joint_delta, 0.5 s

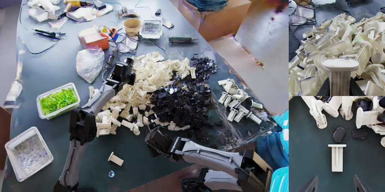R joints 55 70 41 -32 17 31, 198 -100 92, 48 21 -85, 35 -94 -3, 59. L joints -27 145 132 -20 0 -1, 618 -4 146, 74 -38 -55, -45 -89 1, 29. Camera -96 -35 944, 57 -3 -82, -8 -100 -2

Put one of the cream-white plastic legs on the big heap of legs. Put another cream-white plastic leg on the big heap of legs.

R507552477580513515501 L501479481520500502524
